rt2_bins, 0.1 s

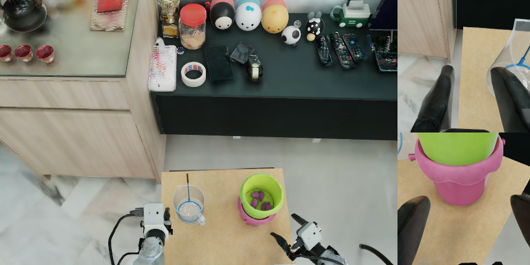R 278 -204 274, 74 55 -39, 59 -81 -2, 71. L 337 150 304, 80 -2 -60, -3 -100 -1, 33. Camera 59 32 1295, 46 -1 -89, -5 -100 -2

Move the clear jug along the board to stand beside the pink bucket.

0 128 129 128 128 128 129 0 128 127 129 128 128 128 140
